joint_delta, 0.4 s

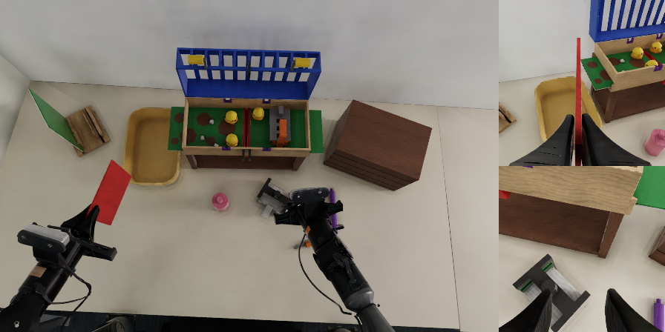R joints 25 83 -50 -24 17 32, 362 -151 177, 67 19 -72, 25 -97 -2, 39. L joints 28 49 -46 -53 49 62, 275 290 333, 88 -21 -42, -24 -97 0, 4. Camera 195 -3 1002, 28 -2 -96, 5 -100 3

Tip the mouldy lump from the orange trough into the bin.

R548587233448680588501 L500500500500500500496
